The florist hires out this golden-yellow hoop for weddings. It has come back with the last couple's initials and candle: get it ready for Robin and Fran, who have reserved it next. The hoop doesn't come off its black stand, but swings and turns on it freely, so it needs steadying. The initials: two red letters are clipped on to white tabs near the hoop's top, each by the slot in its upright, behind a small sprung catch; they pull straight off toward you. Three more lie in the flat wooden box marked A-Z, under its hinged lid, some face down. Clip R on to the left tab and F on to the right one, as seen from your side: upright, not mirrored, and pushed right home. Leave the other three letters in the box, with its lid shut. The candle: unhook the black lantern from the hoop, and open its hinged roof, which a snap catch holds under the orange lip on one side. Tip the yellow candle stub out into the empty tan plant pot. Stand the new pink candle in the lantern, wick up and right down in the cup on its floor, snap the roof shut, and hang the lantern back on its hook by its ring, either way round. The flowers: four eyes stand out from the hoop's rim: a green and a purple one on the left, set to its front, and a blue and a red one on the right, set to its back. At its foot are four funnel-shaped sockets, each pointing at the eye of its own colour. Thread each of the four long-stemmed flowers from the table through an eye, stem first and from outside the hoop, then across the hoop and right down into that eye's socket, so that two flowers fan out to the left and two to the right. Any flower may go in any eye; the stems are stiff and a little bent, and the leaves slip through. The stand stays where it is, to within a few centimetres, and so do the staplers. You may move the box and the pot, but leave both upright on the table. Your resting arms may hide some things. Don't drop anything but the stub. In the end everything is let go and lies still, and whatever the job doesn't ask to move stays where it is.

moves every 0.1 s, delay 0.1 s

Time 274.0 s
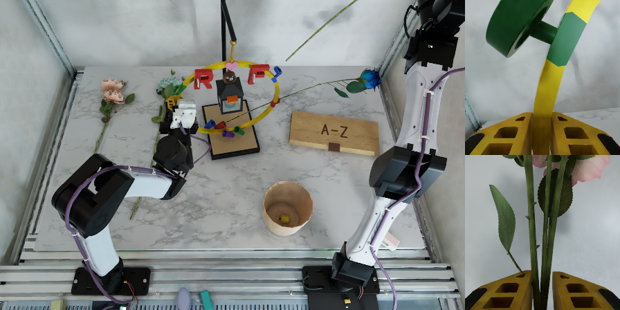C560 R600595434493463593567567532013 L462677398486480597595526519010

R494530517492498502490
R494531518492498502490
R495528516493498501490
R497527515493499501490
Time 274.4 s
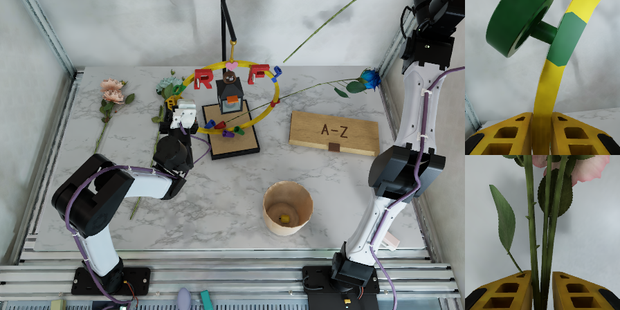C560 R599596435492464593566568532013 L462677398486480597595525519010

R498527514493499501490
R498526514493499501490
R498526514493499501490
R498524513494499501490
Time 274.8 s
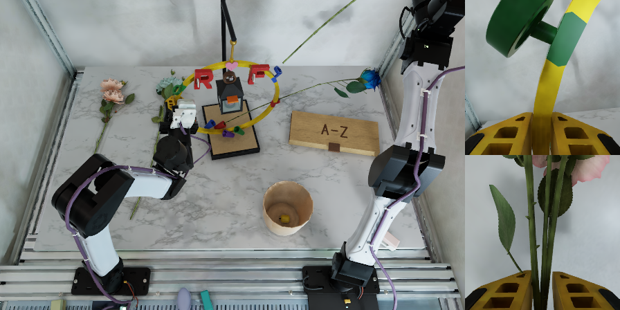C560 R598597436492465593566568531013 L462677398486480597595525519010

R498522512494499501490
R499516508496499501490
R499508504
R500501500
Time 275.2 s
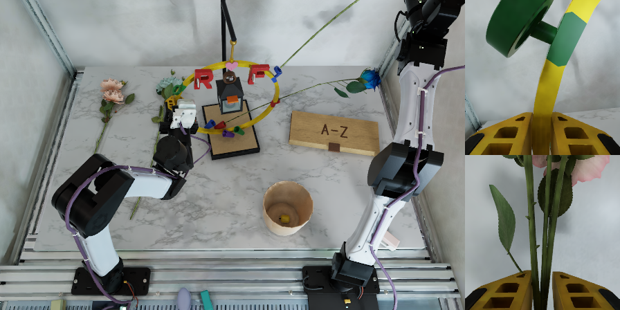C560 R598604439492470595565571528013 L462677398486480597595525519010

R499497498
R499497498
R499497498
R499497498
R499497498
R499497498
R499497498
R499497498
R499497498
R499497498
R499497498
R499497498
R499497498
R499497498
R500497498
R500497498
R498498499
R496500500
R494501500500499500490
R493502501
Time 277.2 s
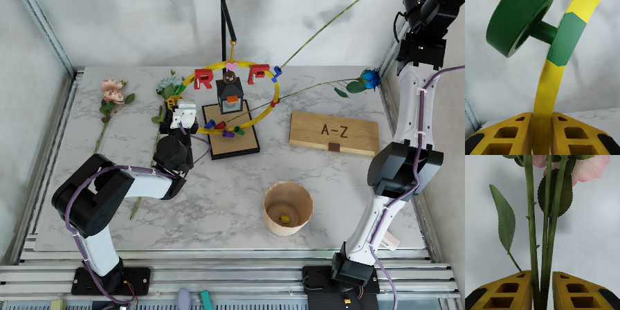C560 R598604440491470595565571528013 L462677398486480597595525519010

R493503501499499500490
R494505502
R492509499
R491512496
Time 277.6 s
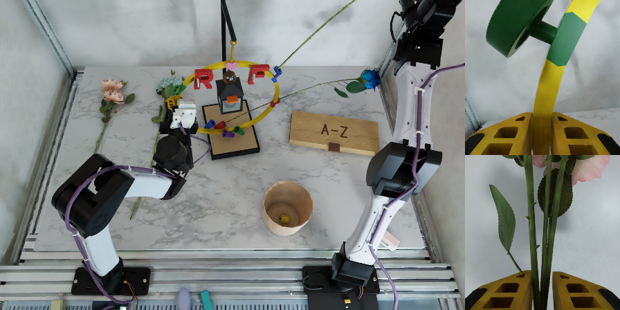C560 R595605440490471595564571529013 L462677398486480597595526519010

R485514487
R480504475506503498490
R474496465511504496490
R472490462514504494490
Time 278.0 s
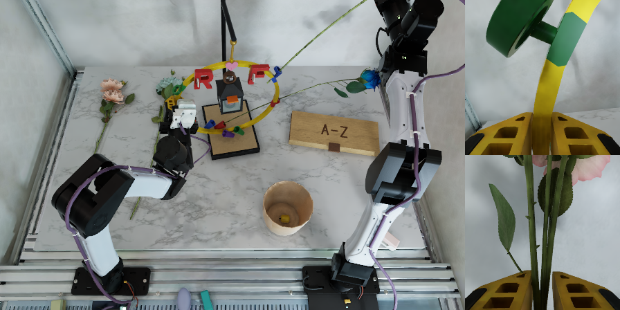C560 R591618441490480597561576522013 L462677398486480597595526519010

R473491464515505494490
R474495467514506495490
R475500469513507495490
R476502470513507496490
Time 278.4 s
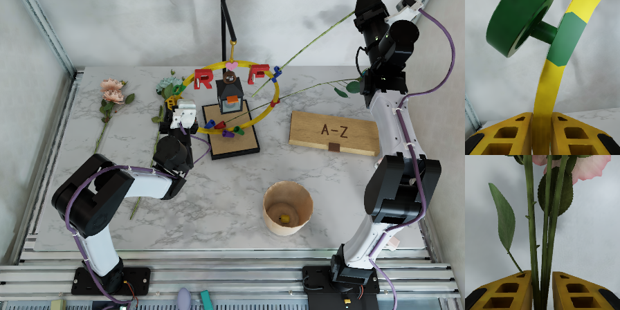C560 R580624433490476596564573525013 L462677398486480597595526519010

R477502471513508496490
R479501472513508496490
R479501473513509497490
R479502474513509497490
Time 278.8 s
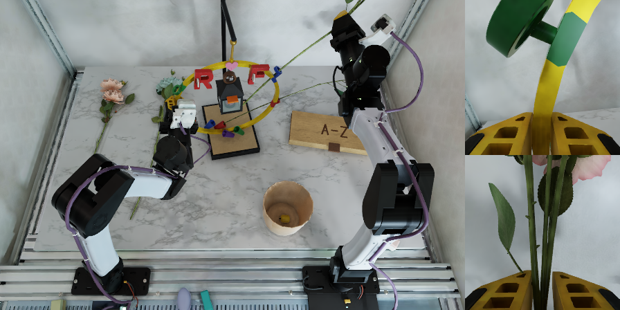C560 R569633427490473596566570527013 L462677398486480597595526519010

R479503476512509497490
R481504478512509498490
R491496481511508498490
R495495484510508499490
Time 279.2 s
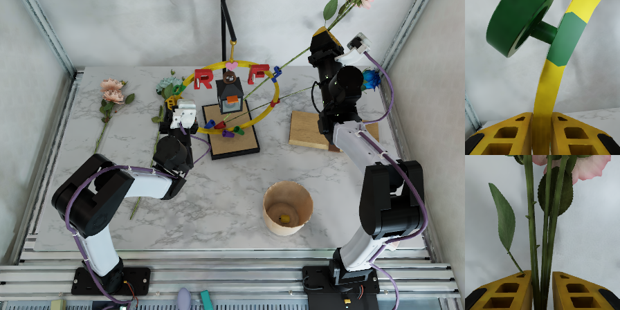C560 R556641422492469595569567528013 L462677398486480597595526519010

R497498487509507499490
R494503489507506499490
R494505491505505499490
R493506494504504500490
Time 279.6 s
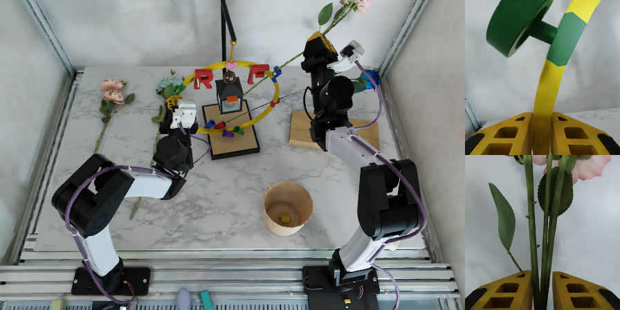C560 R554641419496463593571564528013 L462677398486480597595526519010

R492508496504502500490
R491509497503501500490
R491509498
R491509498
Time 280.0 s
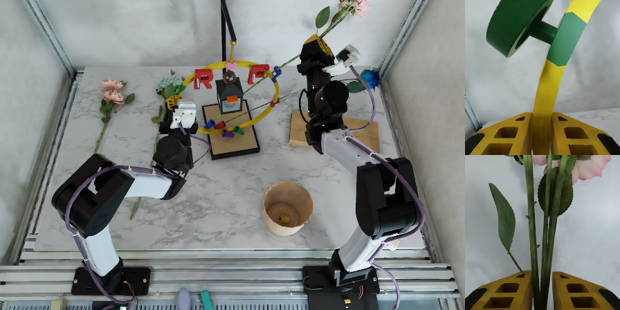C560 R552642418498462592572563527013 L462677398486479597595526519010

R491509498
R490511498
R491510498
R493508498
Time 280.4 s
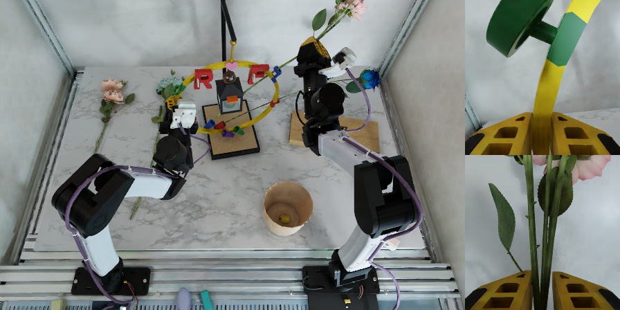C560 R551644418499461592573563527013 L462677398486479597595526519010

R495506498
R496505499
R496505499
R496505499
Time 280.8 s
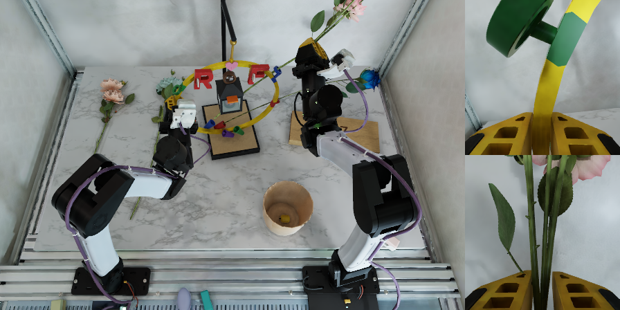C560 R550645417499461592573563528013 L462677398486479597595526519010

R498503499
hold
hold
hold
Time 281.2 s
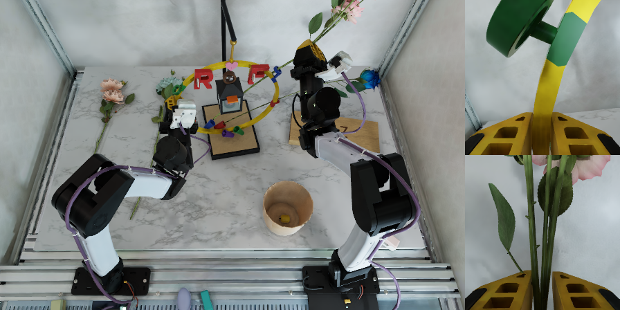C560 R549646417498460592572563529013 L462677398486479597595526519010

R501503502499499501490
R502506503498498501490
R502506503498498501490
R502506503498498501490
R502505503
R503505503
R502504503
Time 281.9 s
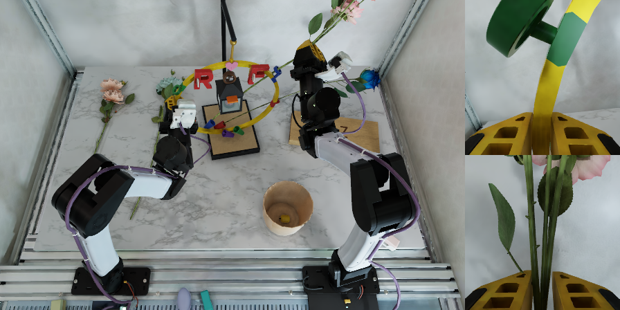C560 R549646417498460592572564529013 L462677398486479597595526519010

R502504503
R500504502
R501503502
R501503502
R501502501
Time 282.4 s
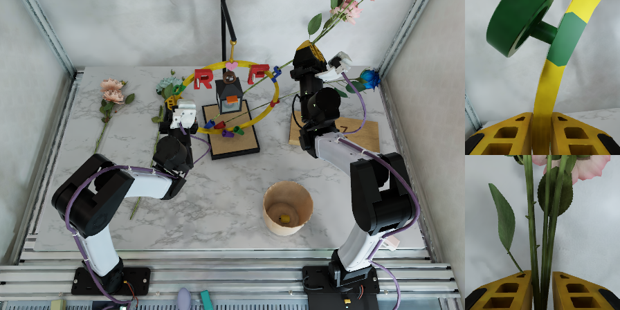C560 R549646417497460592571564530013 L462677398486479597595526519010

R501502501
R501502501
R501502501
R501501501
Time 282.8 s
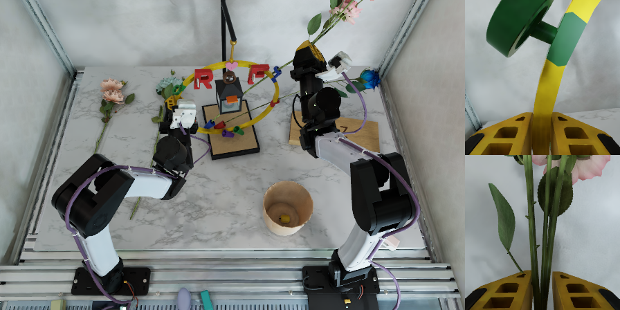C560 R548647417496461592570564530013 L462677398486479597595526519010

R502501501
hold
hold
hold
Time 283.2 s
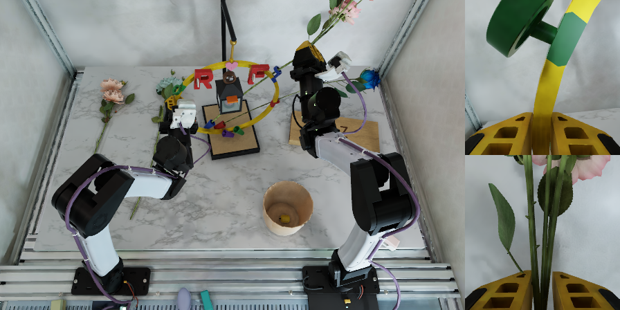C560 R548647418496462592571564530013 L462677398486479597595526519010

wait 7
R500500501
R499502502
R497503503499500500490
R495504503
R493503504
R492503504499499500490
R491503503
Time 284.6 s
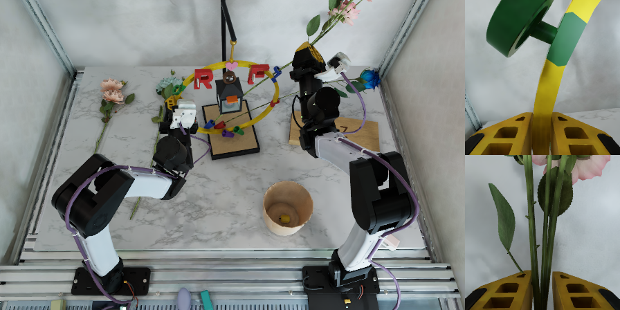C560 R548649418496463593571565529013 L462677398486479597595526519010

R490502501
R490502501
R488504500
R487504499501499499490
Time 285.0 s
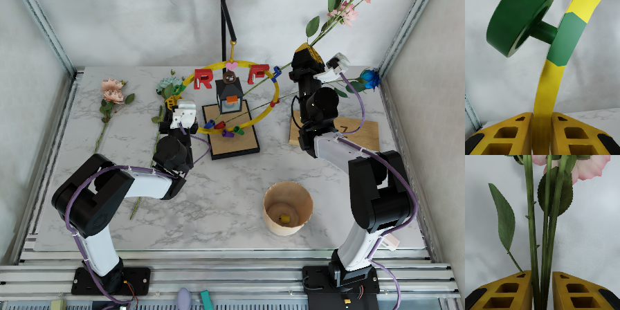C560 R548650419496464593570565528013 L462677398486479597595526519010

R487504498
R487504497
R488504495503500498490
R489503495503500498490
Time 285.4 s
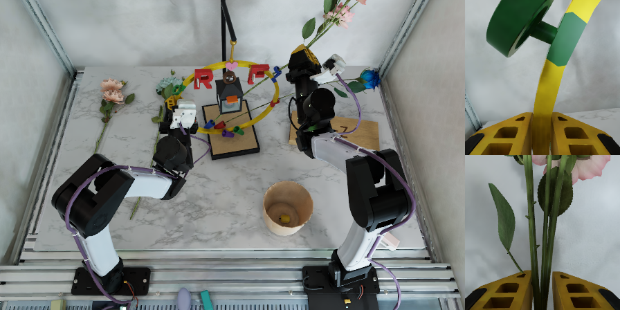C560 R546652419496465593570565528013 L462677398486479597595526519010

R489504494503501498490
R488504494502501498490
R489504494
R491503495
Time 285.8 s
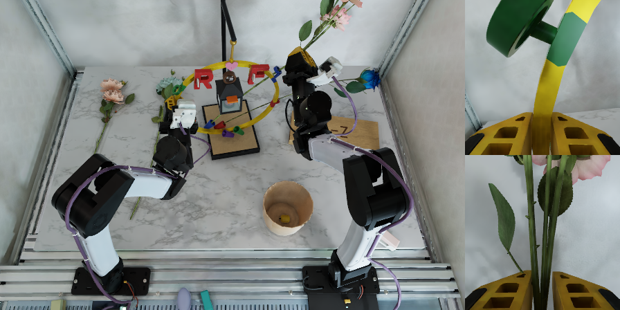C560 R544653418496464593571565528013 L462677398486479597595526519010

R494502496
R494501497
R494501497
R494501497
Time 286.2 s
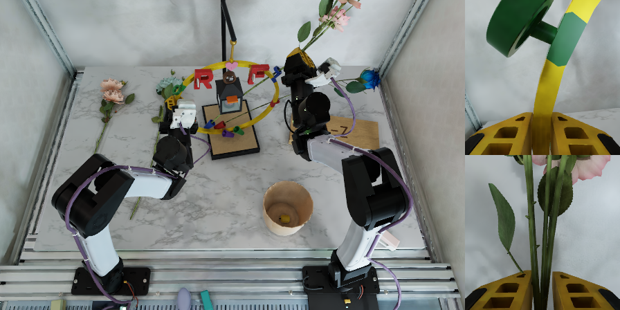C560 R544653418496464593571565528013 L462677398486479597595526519010

R495501497
R496502499
R497503500
R498504501
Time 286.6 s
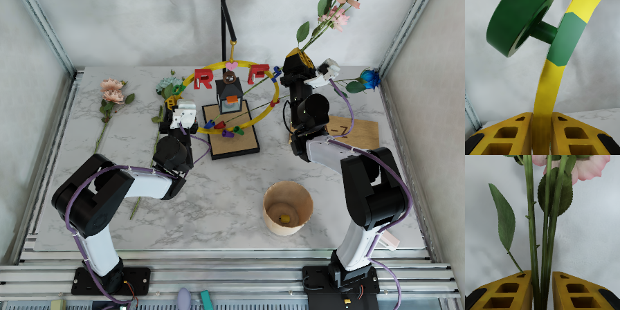C560 R543652417496461592571563530013 L462677398486479597595526519010

R498505501
R498505501
R498504501
R498504501
R498504501
R498504501
R498504501
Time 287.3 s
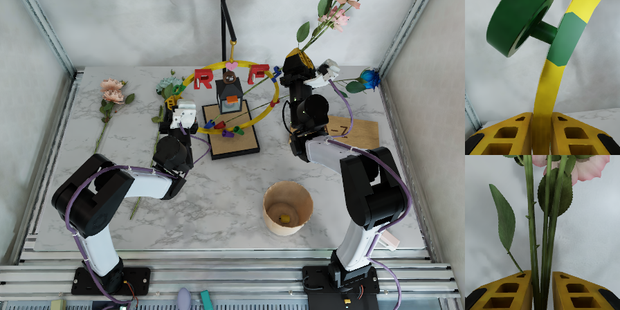C560 R543652417497461592572564529013 L462677398486479597595526519010

R498504501
R498504501
R498503501
R498503501
R498503501
R498503501
R498503501
R498503501
R498503501
R498503501499499500525
R498503501499499500525
R499502501500499500519
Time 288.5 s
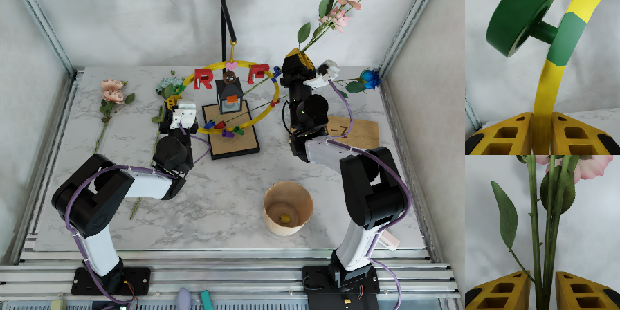C560 R542654417496463593572564528027 L462677398486479597595526519010

R505490499504500502500
R508481496506501503500
R508481496506501503500
R509484482508502503500
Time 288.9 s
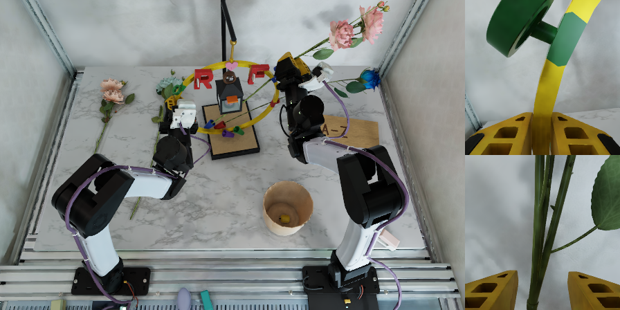C560 R540658418494468594573563526036 L462677398486479597595526519010

R509486468509502502500
R506502458504503494507
R503508455501503487507
R498513454498503477511
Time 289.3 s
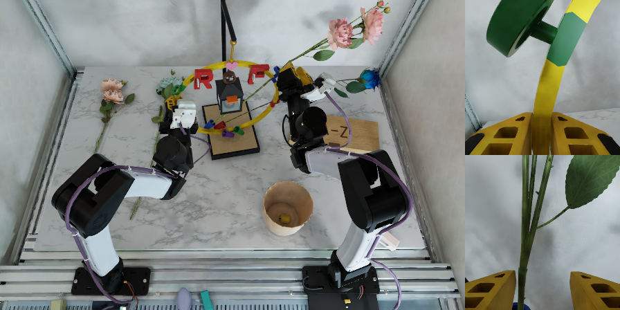C560 R542663411493469595576560525041 L462677398486479597595526519010

R496520455495503469508
R494524462493503463509
R491529469491503459506
R489530479490502457506
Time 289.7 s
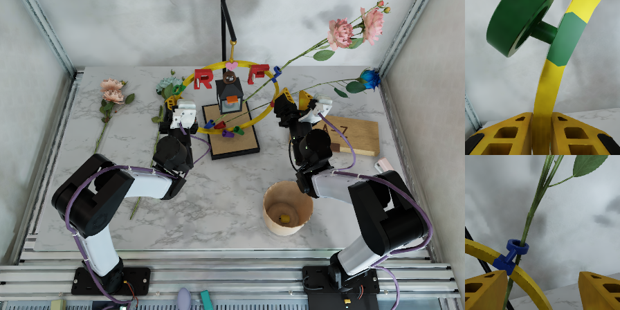C560 R540671398487478597590538521053 L462677398486479597595526519010

R488533484488501456500
R488523496491501462500
R488515505493500468500
R490507521496500478500
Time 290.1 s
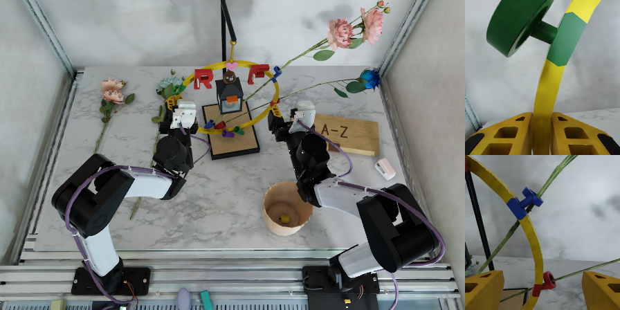C560 R537680393481495598598502519057 L462677398486479597595526519010

R491497534499501487500
R493495529500501494500
R498497517500501497500
R503494507
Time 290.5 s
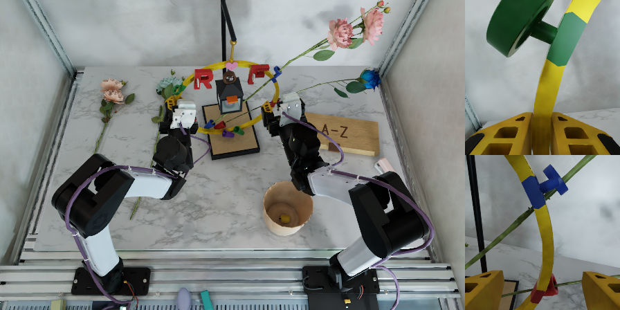C560 R532682400480501598597489520057 L462677398486479597595526519010

R504491506
R501491514
R499491522
R498492526
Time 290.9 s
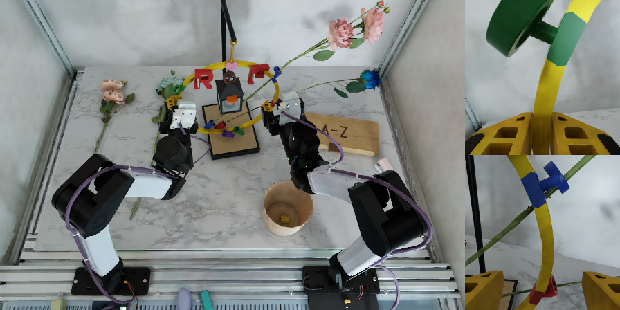C560 R532682401480502598597487521057 L462677398486479597595526519010

R498496524
R499496521
R499495519
R500495514
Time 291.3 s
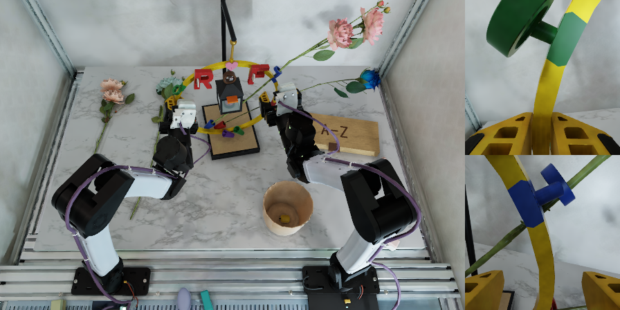C560 R531681409480501598597487520057 L462677398486479597595526519010

R501495509
R502496505
R502496504
R502496504500501500460
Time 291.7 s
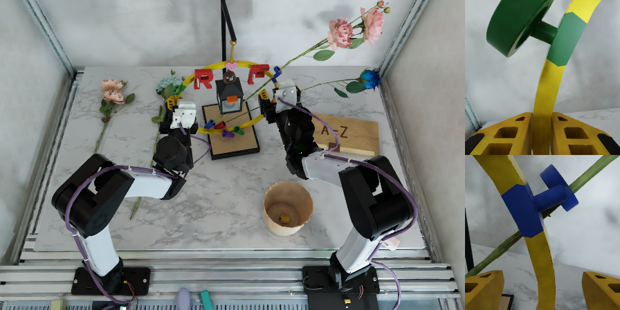C560 R531681411480501598597487520057 L462677398486479597595526519010

R502496504500501500460
R502496504500501500463
R501498502500501500482
R501499501500501501490
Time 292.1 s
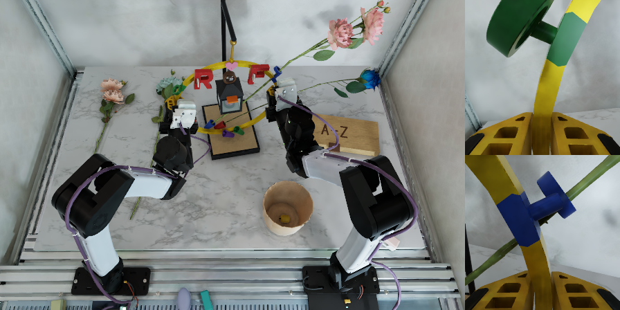C560 R531680411480501598597487520011 L462677398486479597595526519010

R501499501500501501490
R501499501500501501490
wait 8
L500500500500500500532
L500500500500500500532
